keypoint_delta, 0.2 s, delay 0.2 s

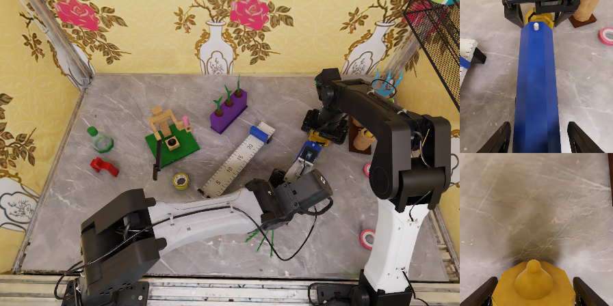R 274 692 445, 11 98 14, 88 -3 -47, 75. L 155 626 259, 37 71 60, 85 1 -53, 60. Camera 726, -2 87 49, 100 2 0

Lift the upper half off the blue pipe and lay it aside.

R499472489493495515501502511 L497503500504498499496498503
